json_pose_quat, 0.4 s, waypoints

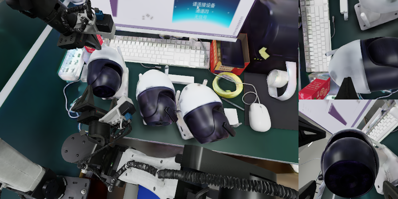R 264 182 142, 99 16 -4, 5 -51 -86, 94. L 383 200 222, 17 -38 -91, -97 9 -21, 0. Camera 67 3 554, 43 8 -90, 9 -99 -5
{"right": {"position": [0.264, 0.182, 0.142], "rotation": [0.388, -0.653, 0.304, -0.575], "gripper": 0.094}, "left": {"position": [0.383, 0.200, 0.222], "rotation": [0.065, 0.644, -0.735, 0.202], "gripper": 0.000}}

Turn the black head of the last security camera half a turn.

{"right": {"position": [0.273, 0.183, 0.142], "rotation": [0.385, -0.654, 0.305, -0.576]}, "left": {"position": [0.379, 0.202, 0.201], "rotation": [0.071, 0.652, -0.728, 0.197]}}
